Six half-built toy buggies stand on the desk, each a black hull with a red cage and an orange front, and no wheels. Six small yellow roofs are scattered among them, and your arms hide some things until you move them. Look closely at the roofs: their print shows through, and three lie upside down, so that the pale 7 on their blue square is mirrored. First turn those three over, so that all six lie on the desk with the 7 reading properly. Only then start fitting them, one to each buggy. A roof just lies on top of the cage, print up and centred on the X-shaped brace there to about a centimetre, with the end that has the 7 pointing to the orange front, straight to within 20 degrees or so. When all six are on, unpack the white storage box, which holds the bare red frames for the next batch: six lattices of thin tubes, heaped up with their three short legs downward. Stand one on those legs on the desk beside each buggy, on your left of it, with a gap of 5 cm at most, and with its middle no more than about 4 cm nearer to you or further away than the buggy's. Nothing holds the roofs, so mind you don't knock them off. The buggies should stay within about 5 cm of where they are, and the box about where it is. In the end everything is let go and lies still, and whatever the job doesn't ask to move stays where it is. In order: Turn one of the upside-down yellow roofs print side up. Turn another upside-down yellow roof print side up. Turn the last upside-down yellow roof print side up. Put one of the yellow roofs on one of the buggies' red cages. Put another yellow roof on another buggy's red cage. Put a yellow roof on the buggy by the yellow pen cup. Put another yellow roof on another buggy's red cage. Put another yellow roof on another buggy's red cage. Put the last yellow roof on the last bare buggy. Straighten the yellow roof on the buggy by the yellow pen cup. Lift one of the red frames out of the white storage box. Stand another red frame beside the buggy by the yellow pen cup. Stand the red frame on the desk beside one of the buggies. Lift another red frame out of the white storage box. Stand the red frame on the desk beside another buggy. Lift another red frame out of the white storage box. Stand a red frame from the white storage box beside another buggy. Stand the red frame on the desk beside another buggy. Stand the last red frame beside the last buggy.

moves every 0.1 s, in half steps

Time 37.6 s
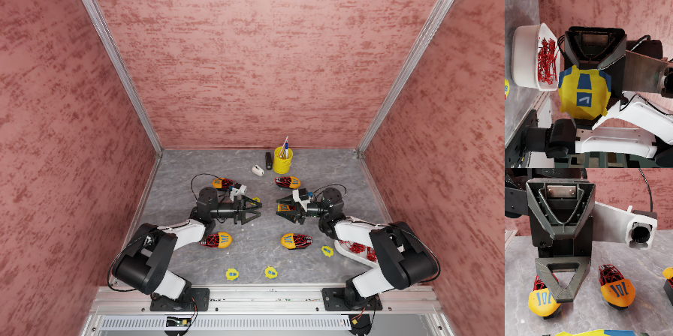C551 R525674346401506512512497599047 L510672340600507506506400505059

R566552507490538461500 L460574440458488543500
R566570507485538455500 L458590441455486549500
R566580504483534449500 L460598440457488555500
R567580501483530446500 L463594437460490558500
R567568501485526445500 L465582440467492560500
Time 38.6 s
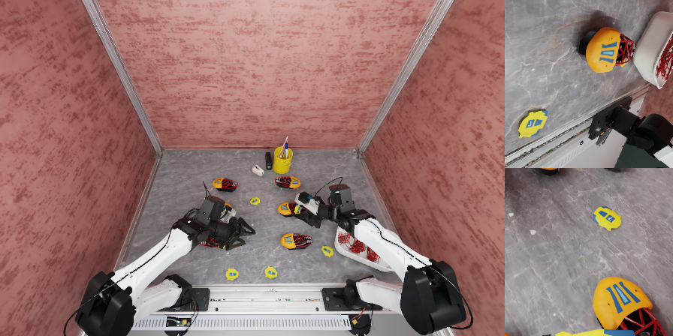C551 R546689351431560539538484591047 L500688321577563505560425528064

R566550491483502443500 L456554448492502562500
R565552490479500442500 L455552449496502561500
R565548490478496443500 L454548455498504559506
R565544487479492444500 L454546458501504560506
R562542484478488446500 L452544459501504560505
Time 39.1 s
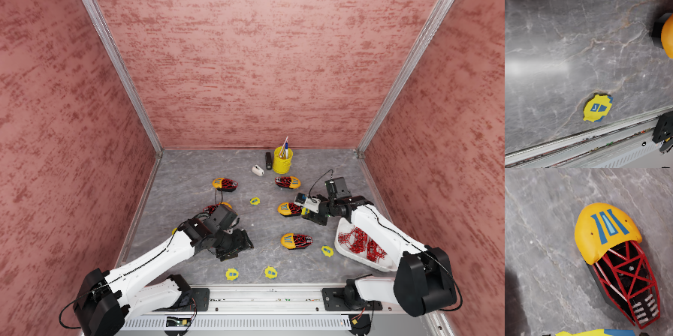C551 R554695353453581534532480593047 L497694312556583502580445523069

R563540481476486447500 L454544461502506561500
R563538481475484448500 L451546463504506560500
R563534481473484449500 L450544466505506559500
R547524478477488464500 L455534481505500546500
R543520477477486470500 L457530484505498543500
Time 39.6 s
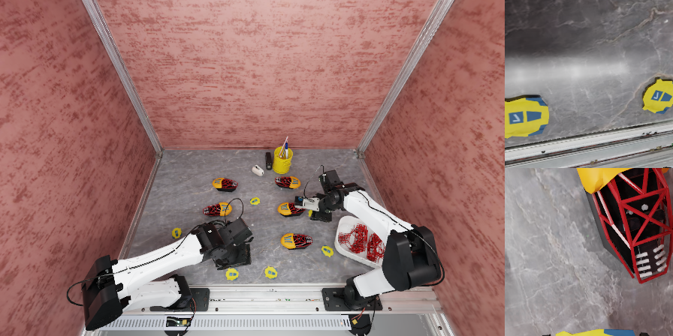C551 R564702354479596521517483597047 L493699303529596502595471509071

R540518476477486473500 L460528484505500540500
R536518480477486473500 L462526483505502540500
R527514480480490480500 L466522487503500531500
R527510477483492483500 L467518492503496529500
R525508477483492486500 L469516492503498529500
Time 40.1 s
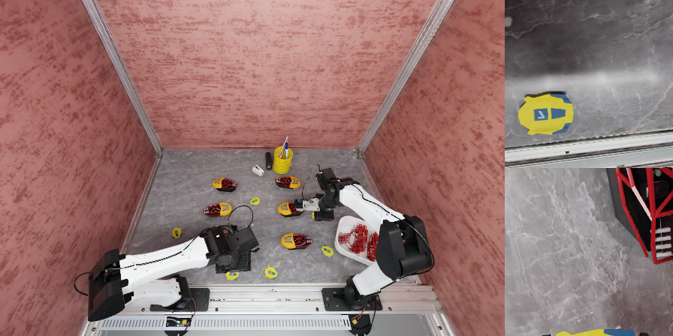C551 R568705354491599512508488599047 L491702300516599505599484504071

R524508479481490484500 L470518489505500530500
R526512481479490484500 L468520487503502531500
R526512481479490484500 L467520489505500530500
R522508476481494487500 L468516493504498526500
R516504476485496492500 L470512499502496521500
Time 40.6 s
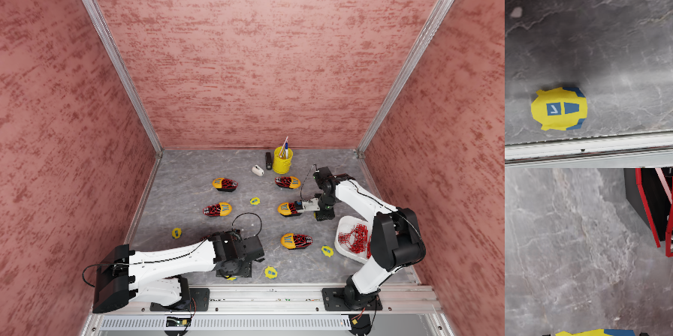C551 R571707354499600506501494600047 L490704298507600507600493498071

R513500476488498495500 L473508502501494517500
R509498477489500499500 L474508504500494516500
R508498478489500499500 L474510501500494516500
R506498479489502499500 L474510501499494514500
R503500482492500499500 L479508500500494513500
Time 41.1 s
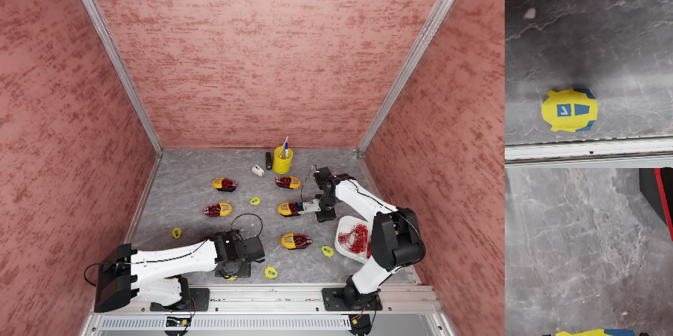C551 R572706353501600504500496600047 L488704298502600508600498499071

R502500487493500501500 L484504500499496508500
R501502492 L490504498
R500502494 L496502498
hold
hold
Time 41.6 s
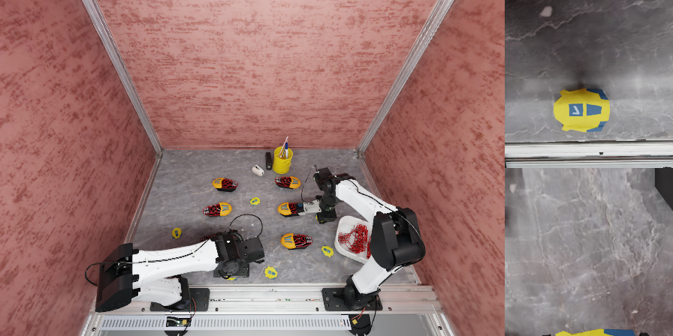C551 R572706351502600501500499600047 L486705298499600508600501501071

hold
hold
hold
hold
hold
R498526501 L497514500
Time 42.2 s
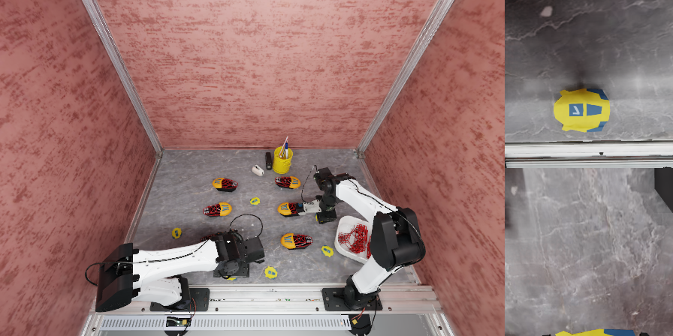C551 R572706351501600501500499600047 L486705298499600508600501501071

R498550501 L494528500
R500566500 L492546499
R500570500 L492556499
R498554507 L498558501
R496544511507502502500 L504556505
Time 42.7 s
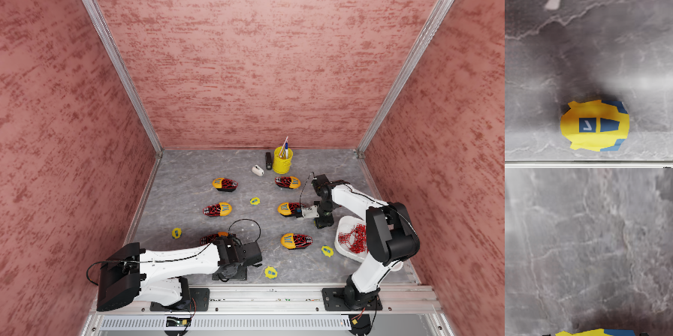C551 R573717350501600499500501600047 L484713297497600507600503501071

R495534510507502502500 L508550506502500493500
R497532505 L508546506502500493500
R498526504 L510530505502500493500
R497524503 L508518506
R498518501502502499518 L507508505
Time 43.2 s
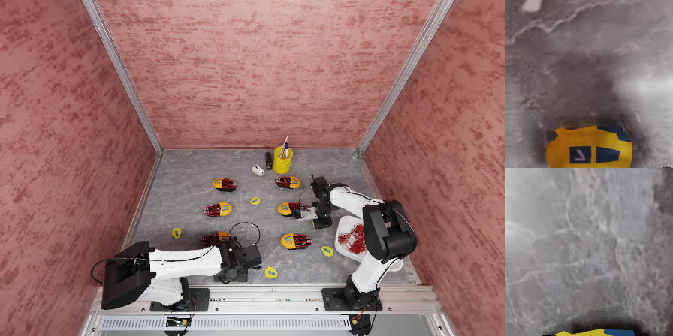C551 R572721351500600501500499600050 L485719297499600508600501501071

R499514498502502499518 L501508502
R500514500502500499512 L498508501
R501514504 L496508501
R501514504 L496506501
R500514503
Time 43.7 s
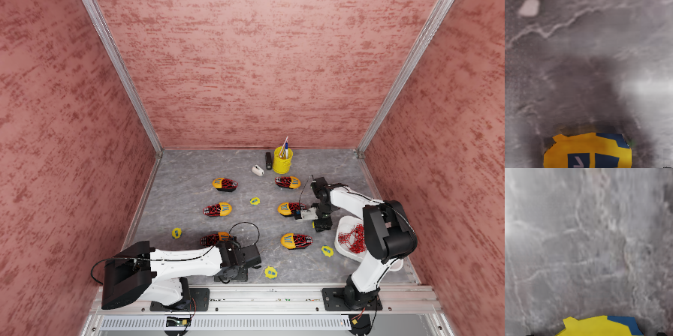C551 R572721351500600500500500600064 L485720298500600508600500502071

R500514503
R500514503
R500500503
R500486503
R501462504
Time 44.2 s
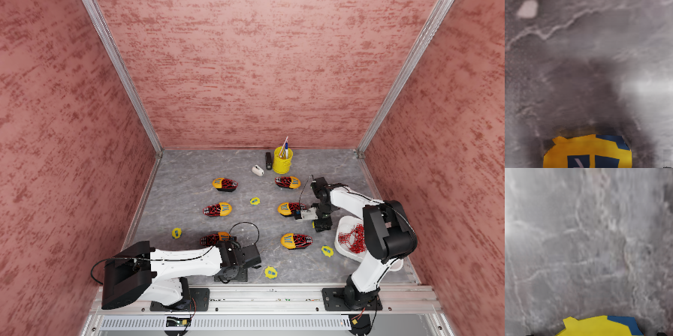C551 R572721351500600500500500600064 L485720298500600508600500501071

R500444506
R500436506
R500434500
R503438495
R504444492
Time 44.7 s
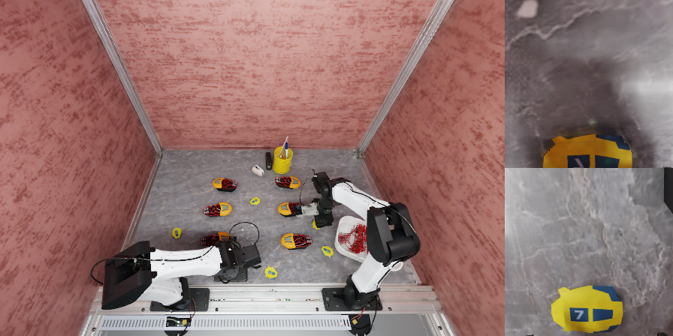C551 R572713352500600501500499600064 L485720298500600508600500501071

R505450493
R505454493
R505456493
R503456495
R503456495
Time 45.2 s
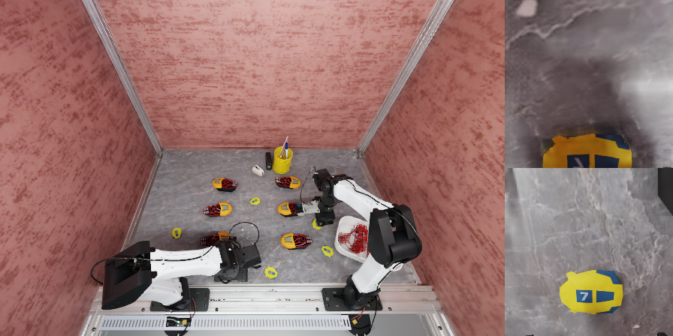C551 R572709352500600500500500600064 L485720298500600508600500501071

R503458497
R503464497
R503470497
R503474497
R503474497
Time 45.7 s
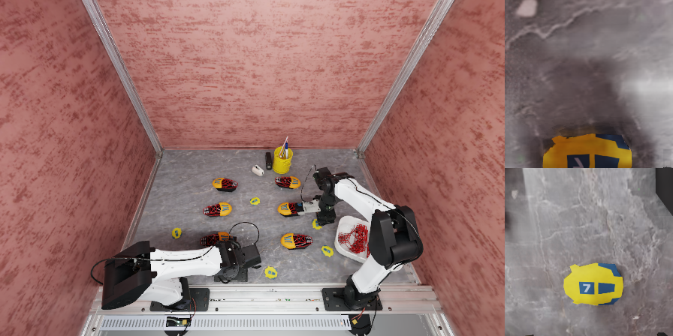C551 R572706351500600499500501600064 L485720298500600508600500501071

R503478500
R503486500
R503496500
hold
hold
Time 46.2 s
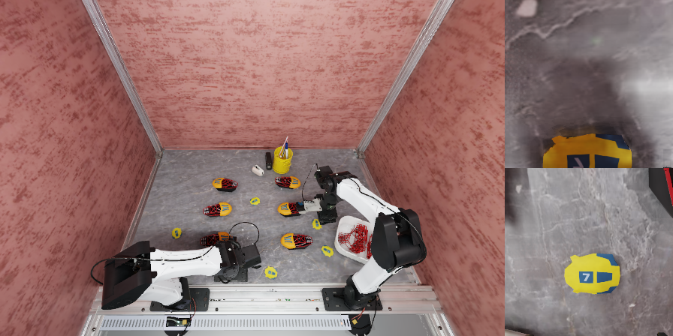C551 R572704351501600501500499600064 L485720298500600508600500501071

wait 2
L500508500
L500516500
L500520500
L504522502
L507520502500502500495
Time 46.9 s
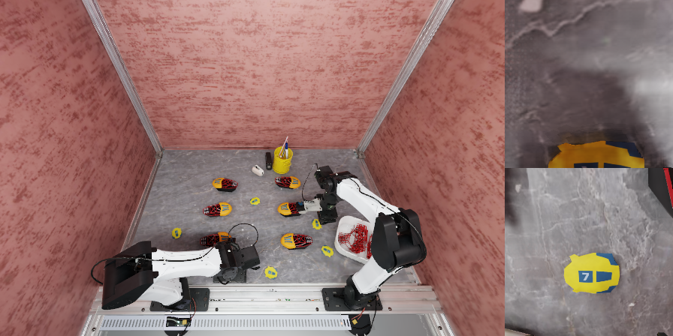C551 R572704351501600501500499600064 L484722297499600508600501501070

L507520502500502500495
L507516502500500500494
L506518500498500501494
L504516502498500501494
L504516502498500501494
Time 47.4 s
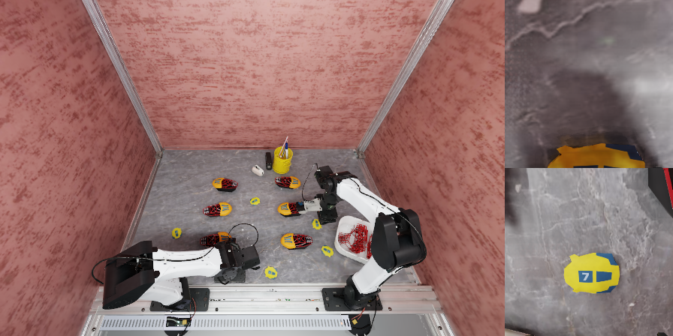C551 R572704351501600501500499600064 L484722297499600508600501501060

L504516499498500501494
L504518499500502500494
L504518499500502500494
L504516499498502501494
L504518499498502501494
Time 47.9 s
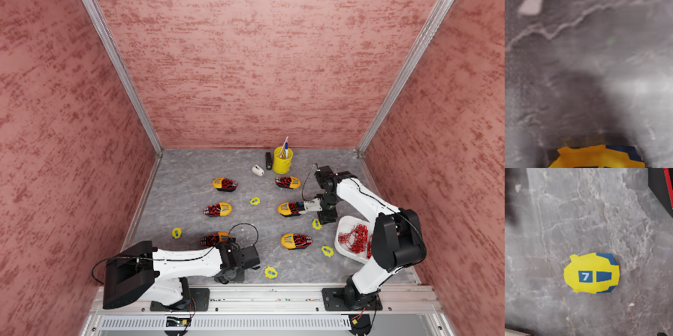C551 R572704351501600501500499600064 L484722297499600508600501501050

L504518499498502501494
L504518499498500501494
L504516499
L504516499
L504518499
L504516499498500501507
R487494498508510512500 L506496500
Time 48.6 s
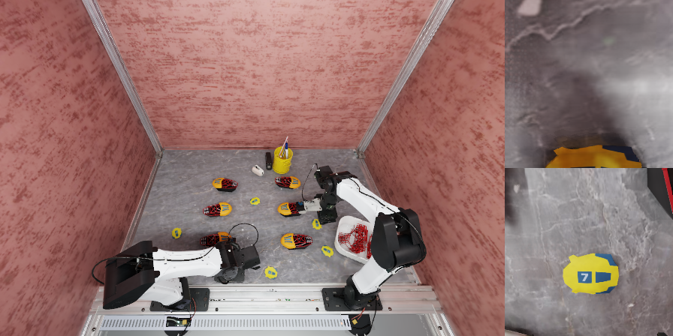C551 R572704352501600502500498600064 L484722297499600508600501501047

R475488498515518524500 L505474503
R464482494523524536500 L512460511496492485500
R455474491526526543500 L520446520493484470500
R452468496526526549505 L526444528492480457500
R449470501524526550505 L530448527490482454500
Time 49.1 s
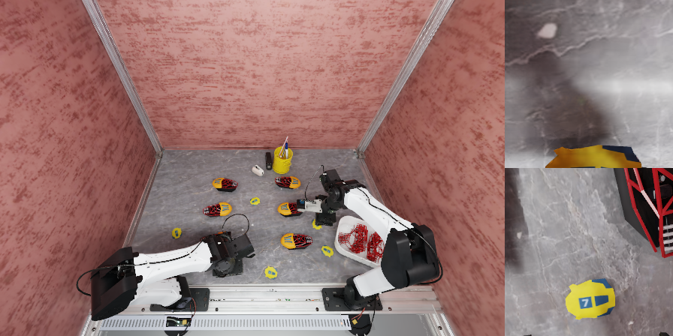C551 R567701350485598514512488599066 L485716301510599506599489511047

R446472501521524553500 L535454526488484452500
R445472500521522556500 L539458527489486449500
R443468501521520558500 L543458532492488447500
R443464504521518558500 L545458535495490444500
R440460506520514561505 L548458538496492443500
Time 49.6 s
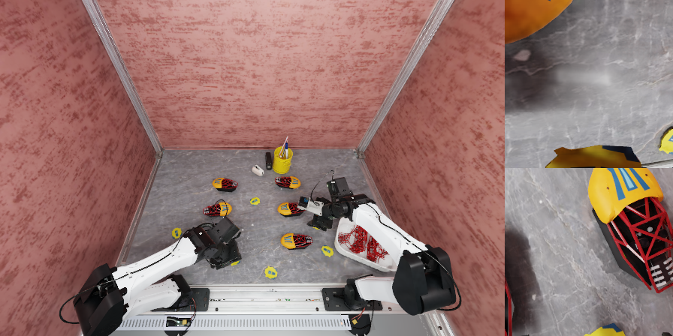C551 R559698349459586529531484594070 L487708308539592504588462529047

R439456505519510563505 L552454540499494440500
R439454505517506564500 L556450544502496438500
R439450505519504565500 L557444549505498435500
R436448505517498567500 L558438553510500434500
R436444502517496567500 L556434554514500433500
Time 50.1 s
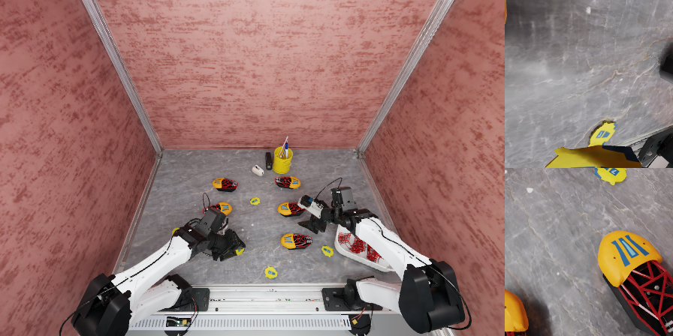C551 R550694348434566536541491591073 L493702317566575507568437538047

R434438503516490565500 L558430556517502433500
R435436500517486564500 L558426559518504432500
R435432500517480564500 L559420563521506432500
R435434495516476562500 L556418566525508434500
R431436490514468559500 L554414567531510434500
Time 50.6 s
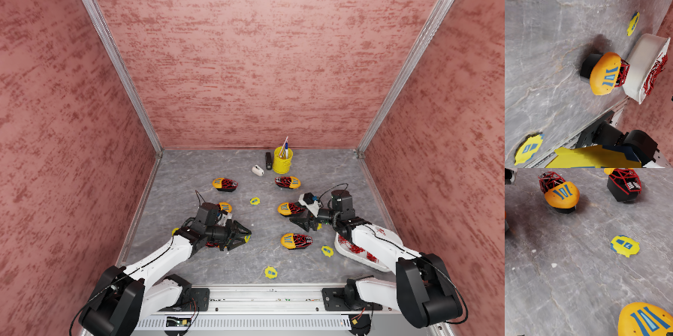C551 R542689349416541536539501592073 L499696325585551513544418537047

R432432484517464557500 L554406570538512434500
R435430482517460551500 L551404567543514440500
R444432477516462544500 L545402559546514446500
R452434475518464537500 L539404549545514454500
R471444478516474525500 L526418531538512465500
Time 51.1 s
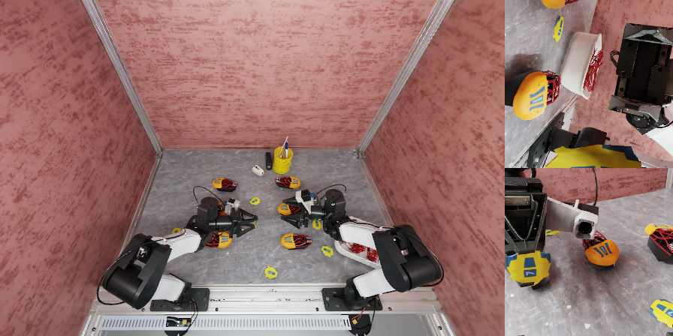C551 R530683349403514518519509598073 L506687337597521515517405524047

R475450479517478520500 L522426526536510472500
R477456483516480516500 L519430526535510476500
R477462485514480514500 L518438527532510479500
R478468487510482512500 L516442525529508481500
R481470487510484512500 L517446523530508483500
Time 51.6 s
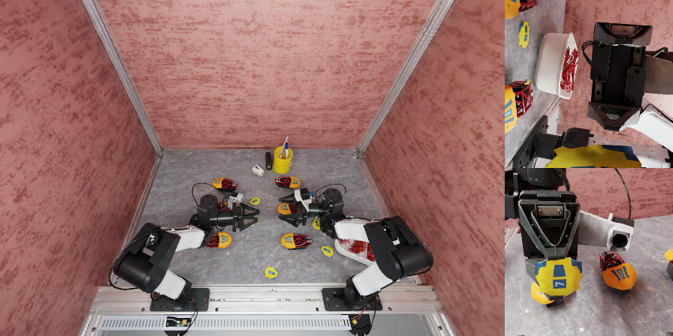C551 R527679348401507509510507599073 L508682341598511514509402516047

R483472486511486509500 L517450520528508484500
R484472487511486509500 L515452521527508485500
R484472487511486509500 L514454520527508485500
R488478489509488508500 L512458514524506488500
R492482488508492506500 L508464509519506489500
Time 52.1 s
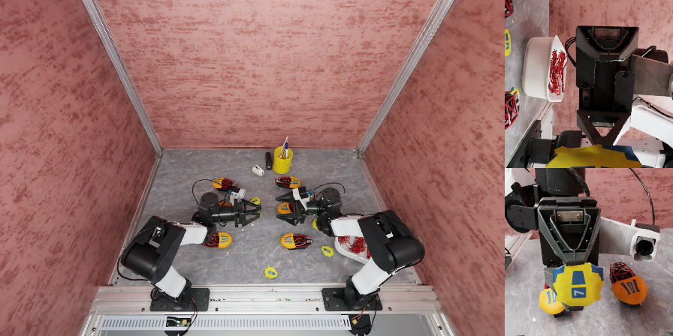C551 R524677347400503502503505600073 L510679344599505512504400508047

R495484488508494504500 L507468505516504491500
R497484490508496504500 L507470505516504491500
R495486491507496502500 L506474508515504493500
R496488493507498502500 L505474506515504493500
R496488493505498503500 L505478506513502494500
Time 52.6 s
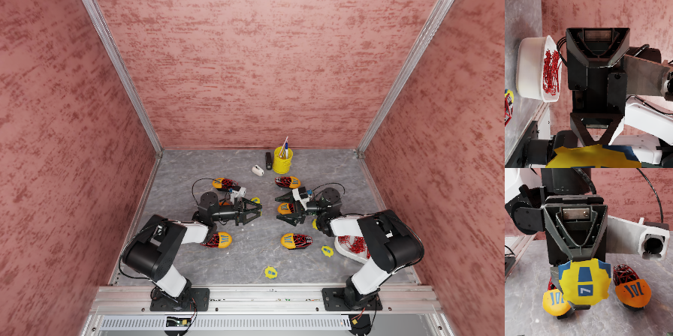C551 R524676346400502501501504600073 L511677344599503511502400505047

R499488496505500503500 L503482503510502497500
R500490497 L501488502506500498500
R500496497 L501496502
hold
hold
